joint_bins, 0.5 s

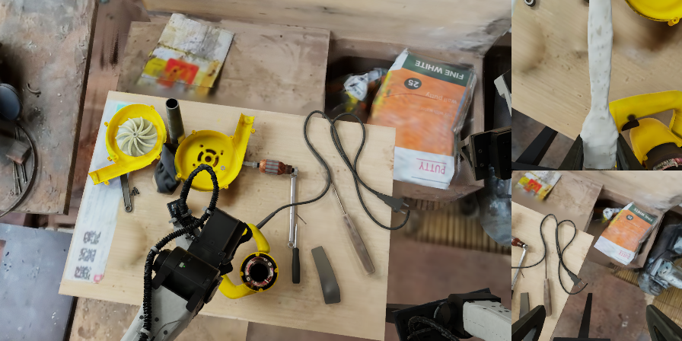R joints -12 76 98 -83 -6 -12, 277 -352 312, 48 0 -87, 3 -100 1, 94. L joints -43 85 64 -62 -13 -52, 227 147 119, 24 7 -97, 17 -99 -3, 30. Camera 136 59 962, 26 -6 -96, -23 -97 0

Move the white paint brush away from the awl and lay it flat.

128 128 128 128 128 128 255 225 83 66 165 145 223 51
